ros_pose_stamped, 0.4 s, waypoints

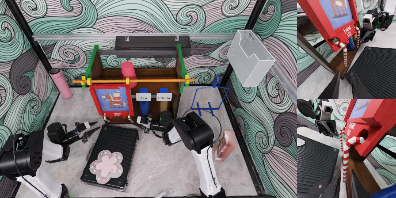R 378 26 113, 24 97 -4, 88 -20 42, 24. L 340 214 135, 57 -81 -11, -77 -49 -41, 26. Camera -127 -54 880, 65 0 -76, -1 -100 -1
right_pose: {position: {x: 0.3785, y: 0.0260, z: 0.1131}, orientation: {x: -0.456, y: -0.558, z: -0.625, w: 0.300}}
right_gripper: {position: 0.0244}
left_pose: {position: {x: 0.3395, y: 0.2139, z: 0.1345}, orientation: {x: 0.574, y: -0.473, z: 0.644, w: 0.177}}
left_gripper: {position: 0.0263}

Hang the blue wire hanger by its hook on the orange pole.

right_pose: {position: {x: 0.3658, y: -0.0054, z: 0.1157}, orientation: {x: -0.453, y: -0.560, z: -0.624, w: 0.302}}
right_gripper: {position: 0.0252}
left_pose: {position: {x: 0.3397, y: 0.2140, z: 0.1345}, orientation: {x: 0.574, y: -0.473, z: 0.644, w: 0.177}}
left_gripper: {position: 0.0262}
